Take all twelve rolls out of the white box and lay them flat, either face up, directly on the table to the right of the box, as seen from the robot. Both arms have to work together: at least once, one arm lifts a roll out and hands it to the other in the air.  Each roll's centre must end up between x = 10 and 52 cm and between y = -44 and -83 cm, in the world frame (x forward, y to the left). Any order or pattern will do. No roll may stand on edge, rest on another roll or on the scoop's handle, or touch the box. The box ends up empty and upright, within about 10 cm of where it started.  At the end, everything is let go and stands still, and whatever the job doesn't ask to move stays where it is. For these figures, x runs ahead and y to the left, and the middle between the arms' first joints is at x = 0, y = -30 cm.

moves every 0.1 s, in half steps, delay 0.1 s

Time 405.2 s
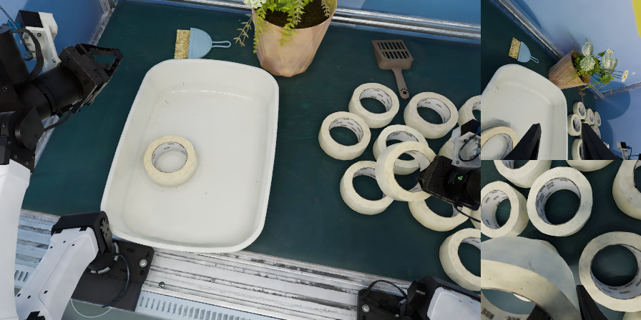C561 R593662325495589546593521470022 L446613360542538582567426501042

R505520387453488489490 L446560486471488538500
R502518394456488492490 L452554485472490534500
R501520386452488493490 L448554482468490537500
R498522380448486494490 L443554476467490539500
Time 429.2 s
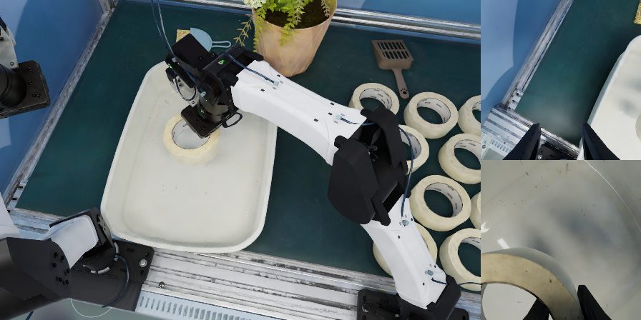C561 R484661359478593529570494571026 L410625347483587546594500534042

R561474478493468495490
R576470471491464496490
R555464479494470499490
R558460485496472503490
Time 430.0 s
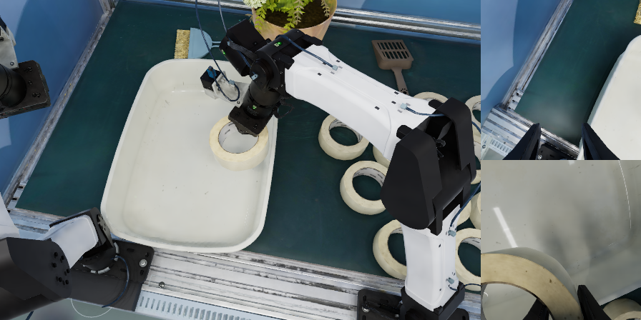C561 R504656353479596518550495586026 L410625347483587546594500534042

R555478459493466503490
R569482448491464504490
R549480460493470505490
R551482458493470507490
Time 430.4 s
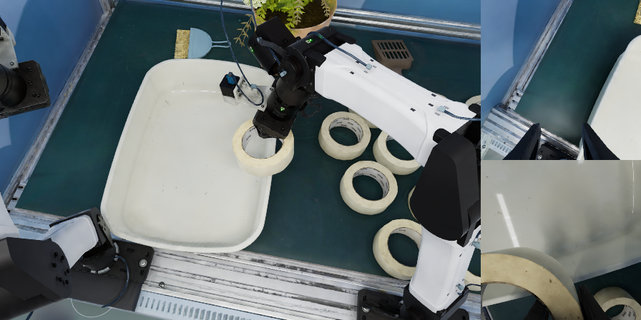C561 R514654349477596514539496592026 L410625347483587546594500534042

R551488447491466508490
R561492435489464508490
R542488451491470508490
R541496449492470510490
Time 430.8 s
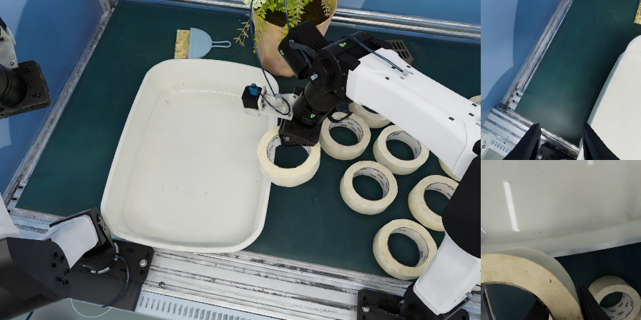C561 R525652342475596509526497597026 L410625347483587546594500534042

R542508441490468512490
R553518425488466510490
R551518425492464514490
R543520429495464517490
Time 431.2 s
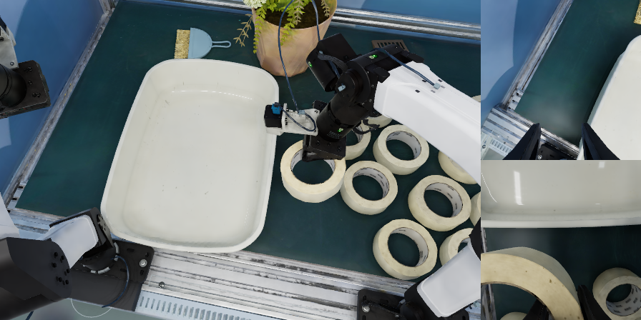C561 R534655334473596504515500599026 L410625347483587546594500534042

R537528428496464519490
R519520450495472517490
R513526451497474517490
R511530449497474519490
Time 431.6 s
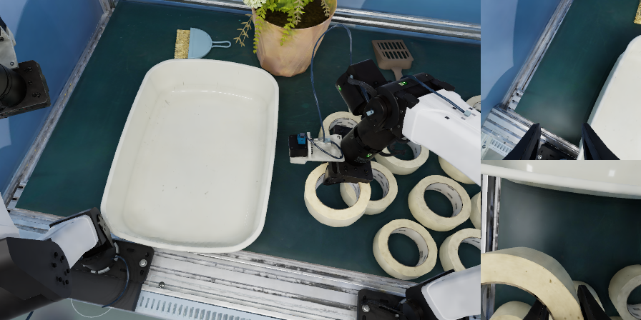C561 R542659325470595499502501600026 L410625347483587546594500534042

R517538438496474519490
R511524453495480515490
R500524467497484515490
R494526477497486515490
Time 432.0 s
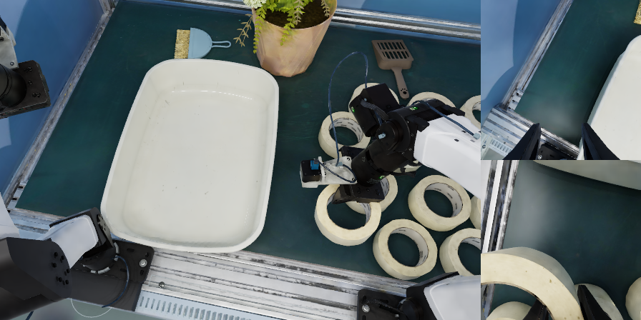C561 R546666318466594497491500600026 L410625347483587546594500534042

R495530474494490513490
R495526476494492513490
R494518479494494513490
R493512483494494511490
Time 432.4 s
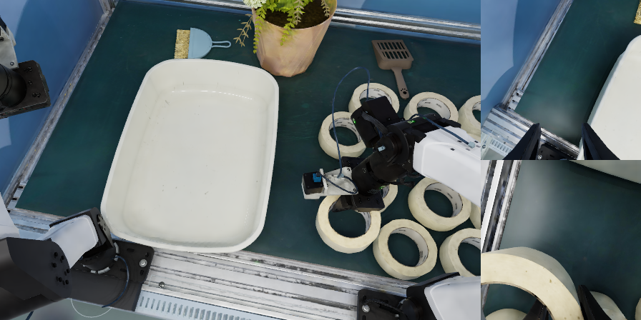C561 R547671315465593496487499599026 L410625347483587546594500534042

R491510485494496511490
R491512485492496510490
R491516483490498510490
R491516483490498510490
